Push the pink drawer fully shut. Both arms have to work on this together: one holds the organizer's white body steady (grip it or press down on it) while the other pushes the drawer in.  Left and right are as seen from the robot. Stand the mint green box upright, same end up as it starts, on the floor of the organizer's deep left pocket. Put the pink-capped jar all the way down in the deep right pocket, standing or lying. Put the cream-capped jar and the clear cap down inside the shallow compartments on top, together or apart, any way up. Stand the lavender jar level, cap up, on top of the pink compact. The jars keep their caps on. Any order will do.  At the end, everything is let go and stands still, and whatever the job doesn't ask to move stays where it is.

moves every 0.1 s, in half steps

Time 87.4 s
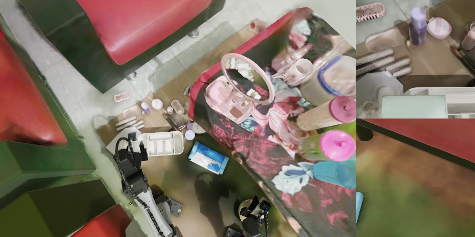C577 R588748217538554575589500455000 L454742280496567574600499507032

L498544501
L498566501
L495570504
L495566507
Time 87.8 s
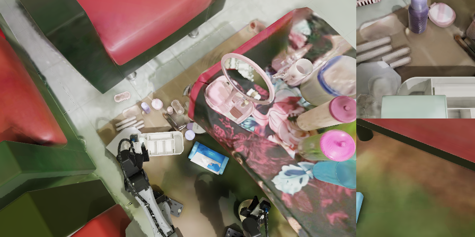C577 R588748217538554575589500455000 L454754279496569572600498508032

L496564511
L495554512506500504490
L495548513506500504490
L495534513506500504490
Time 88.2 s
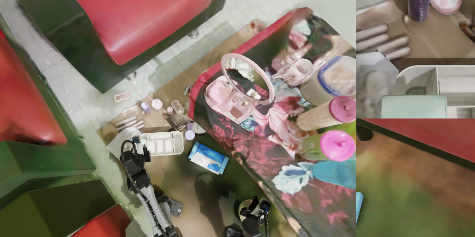C577 R588748217538554575589500455000 L454765279496569572600498508032

L495532513506500504490
L496528511
L496528511
L498518510501500502531
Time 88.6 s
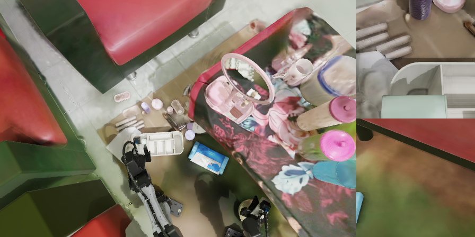C577 R588748217538554575589500455000 L454770279495567574600498508033

L497512508501502502531
L499506507500502500526
L501512502
L504516500494502496500
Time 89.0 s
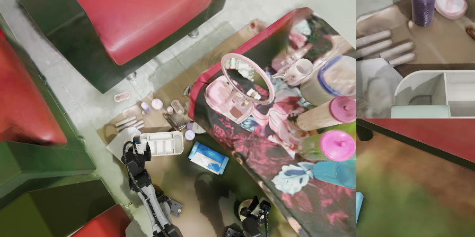C577 R588748217538554575589500455000 L453769281494565576600500508061

L505518497494502496500
L506496495494500496500
L506470490
L506440490
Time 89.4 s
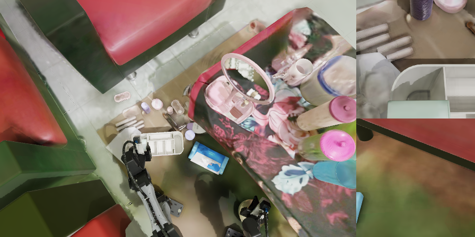C577 R588748217538554575589500455000 L454770280495567574600499508061

L505408493498502501500
L521412516489508505500
L539436539477516507500
L565482573460524509493
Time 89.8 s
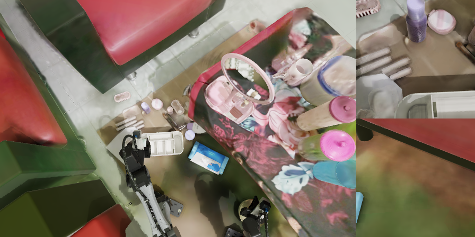C577 R588748217538554575589500455000 L457754286497568573600503501060

L574518591446526509493
L575546594442522509500
L574558591441518507500
L572566583445510505500
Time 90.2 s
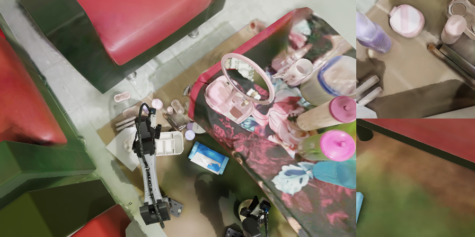C577 R588748217538554575589500455000 L470760306505584553598505483055

L573572580445504502500
L573574576452498501500
L572572574454494502500
L558568554462492503500
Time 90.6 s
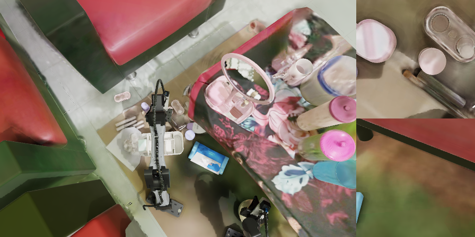C577 R588748217538554575589500455000 L483771325507593536598501478055

L546562540469492504500
L524552508473492504500
L511542495478494506500
L501526484484494503500
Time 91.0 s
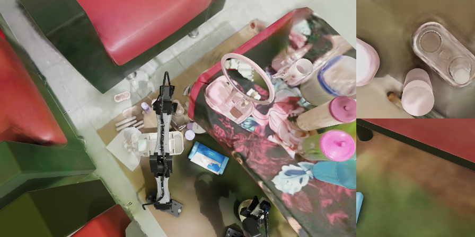C577 R588748217538554575589500455000 L488778331506596528598500479055

L500514482488496504500
L502508486490496503500
L502508486492496502500
L503506487492496502500
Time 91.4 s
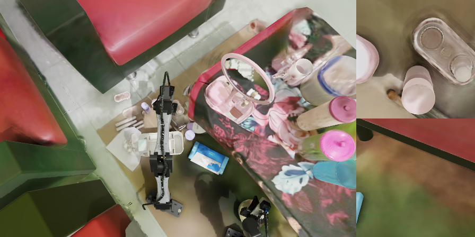C577 R588748217538554575589500455000 L488779330505596527598500479055

L503508487492496502500
L504508489492498502500
L503506492
L500506496
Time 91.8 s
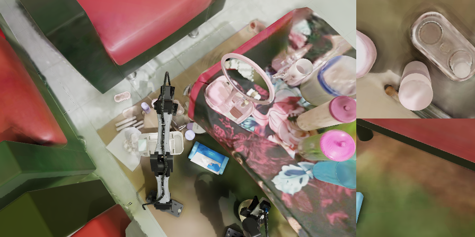C577 R588748217538554575589500455000 L488779329504597524598500480055

L498502496
hold
hold
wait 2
L501518506498500501500
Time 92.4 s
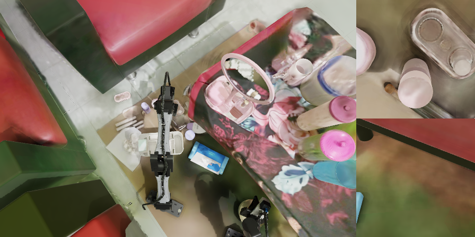C577 R588748217538554575589500455000 L488780328504597523598500481055

L501536511496500500500
L502552513494500501500
L502556513492500502500
L503546514494500501500
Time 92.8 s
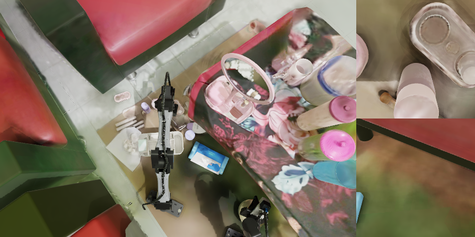C577 R588748217538554575589500455000 L488788329504598518598500481055

L504532513
L504516509
L504504505
L504502503
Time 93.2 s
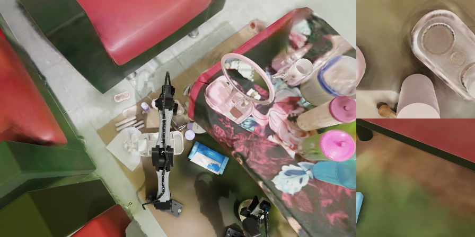C577 R588748217538554575589500455000 L488791331503598517598500481055

L504502503
L503502501
L504502503
hold
hold
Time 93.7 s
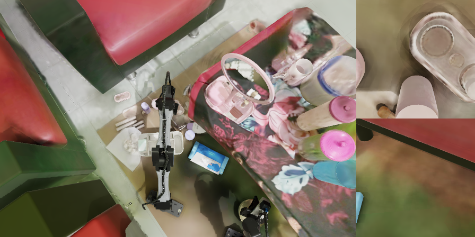C577 R588748217538554575589500455000 L488791331504598518598500481055

hold
hold
hold
L499502498498500501460
L499502498498500501460
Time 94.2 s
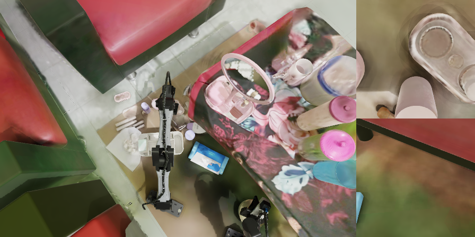C577 R588748217538554575589500455000 L488791331504598518598500481036

L499502498497500499464
L501502497497500499470
L501502497497500499470
L501502497498500501470
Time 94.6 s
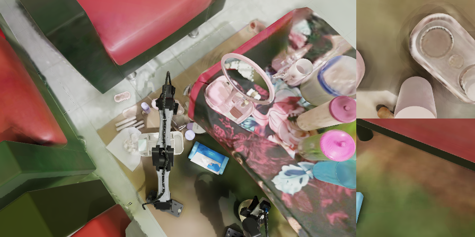C577 R588748217538554575589500455000 L488791331503598518598500481030

L501480497503500501490
L499456498508500498490
L501426484511508499490
L503396470513518498490
L505356437514538497490
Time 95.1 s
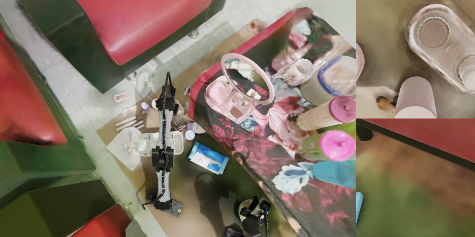C577 R588748217538554575589500455000 L488787329504598517597500477030

L508326416519554497490
L513316395519574497490
L518320387520586499490
L522354382515602504490
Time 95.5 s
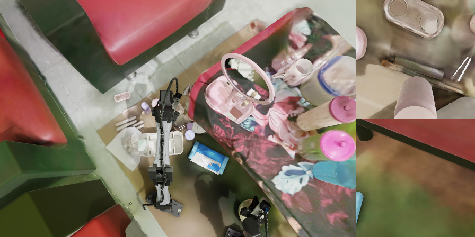C577 R588748217538554575589500455000 L490761315510597524585504447030

L528384375510610506490
L538434365498616510490
L553468358490618512490
L556498361483606511490
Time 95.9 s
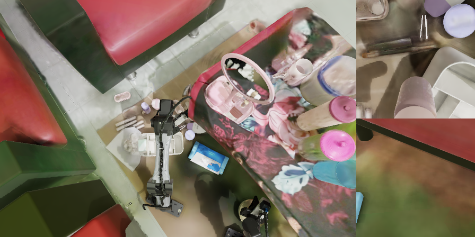C577 R588748217538554575589500455000 L494753297514598514547506412030

L559510371481594507490
L540506405486570503490
L522498431491550500490
L508488458499530498490
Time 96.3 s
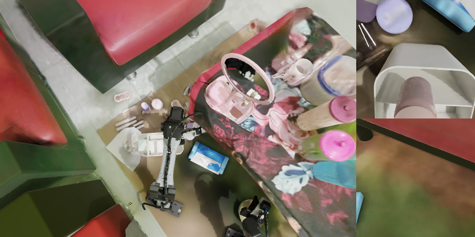C577 R588748217538554575589500455000 L501757285513599498514497401030

L503482470501516497490
L501478475503510496490
L500476478505506496490
L501476479505504497490
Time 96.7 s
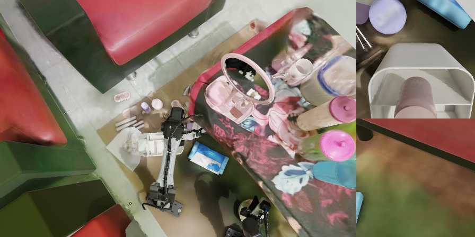C577 R588748217538554575589500455000 L501758284513599497510496401030

L501476479505504496490
L501478484505504496490
L503488487
L503500492
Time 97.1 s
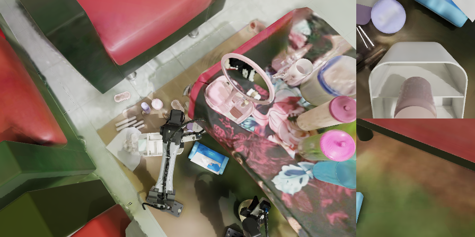C577 R588748217538554575589500455000 L501754282514599501508499400030

L502506495
L503504496
hold
hold
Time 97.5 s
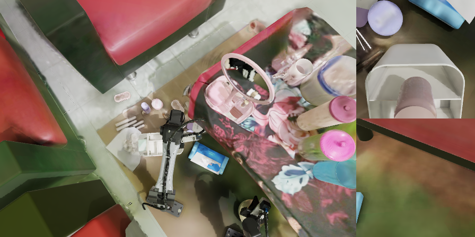C577 R588748217538554575589500455000 L501754282515599499508498400030

hold
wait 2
L500514500499498503490
L502524499
L501536502500500504490
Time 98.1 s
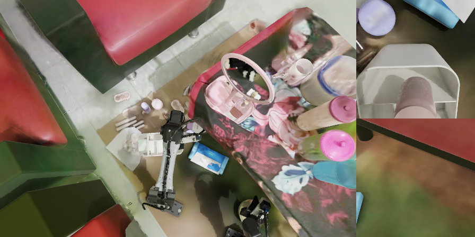C577 R588748217538554575589500455000 L501757279514599495508494400030

L502536513506500504490
L503546519512500505490
L502558521515498508490
L501570524518498509490
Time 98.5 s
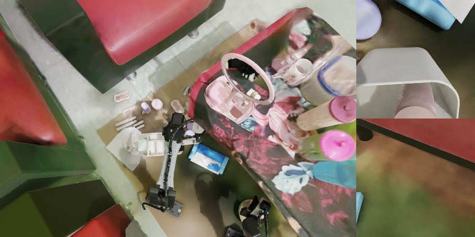C577 R588748217538554575589500455000 L501765277513599491507491401030

L499578530521498510490
L498568537521498510490
L497556539521498507490
L499538543521498507490
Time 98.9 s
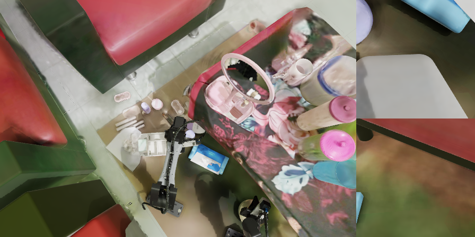C577 R588748217538554575589500455000 L501779277510599493507492401030

L498532537519498506490
L498516532516498505490
L498510528513498505490
L499502525512498505490
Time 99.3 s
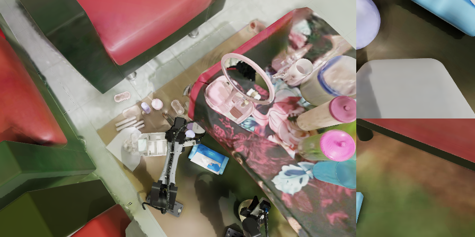C577 R588748217538554575589500455000 L502781278509599496507495400030

L497502521511498504490
L496502520509498505490
L497502517509498505490
L496502515506498504490
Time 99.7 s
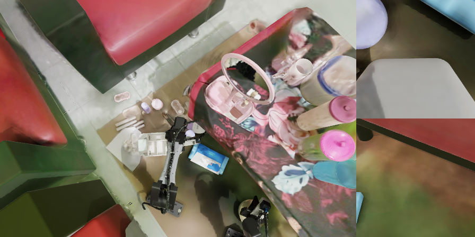C577 R588748217538554575589500455000 L501782280509600498508497400030

L498500510505498502490
L498500505
hold
hold
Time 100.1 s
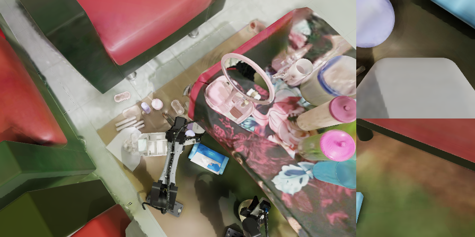C577 R588748217538554575589500455000 L501782281507600500508500400030

hold
hold
L499498498500500500514
L500498500500500500513
L500498500500500500512
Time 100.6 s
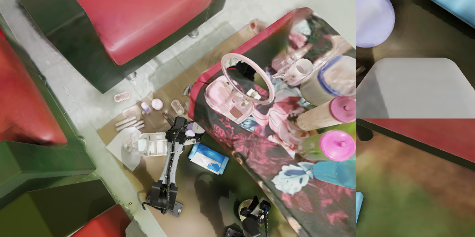C577 R588748217538554575589500455000 L501782281507600500508500400042

L500498500
hold
hold
L499476498
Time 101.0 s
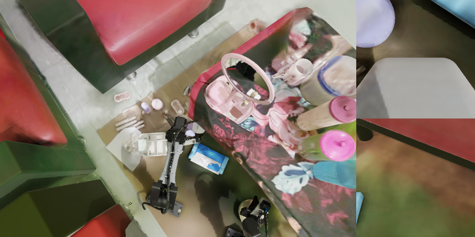C577 R588748217538554575589500455000 L501782281507600500508500400042

L499456498
L500422500
L501396502
L503404521505488482500
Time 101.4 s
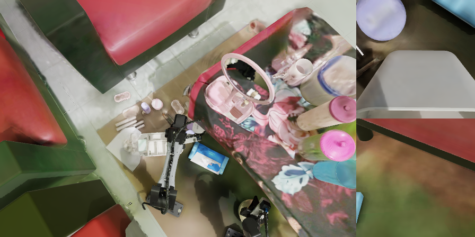C577 R588748217538554575589500455000 L502771284508600504509503400042

L504426536506476466500
L515460575508460443514
L523478614513448427514
L539514648513450436508
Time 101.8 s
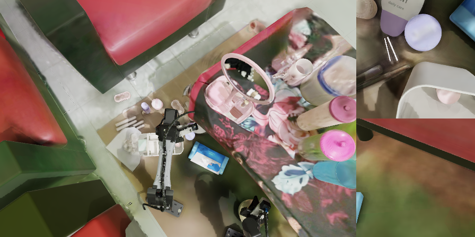C577 R588748217538554575589500455000 L501763292525596513526506404056

L553540666512454447500
L553566670508466471500
L545580665505472488500
L537590656507480501500
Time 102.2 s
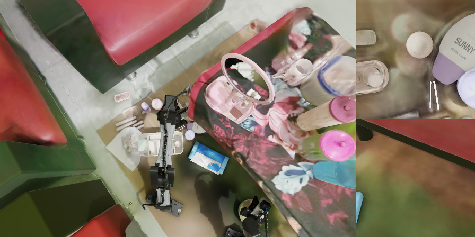C577 R588748217538554575589500455000 L508774318537591521547502412056

L527598645506484508500
L514596620506486508500
L510592602508488507500
L506572566506490504500
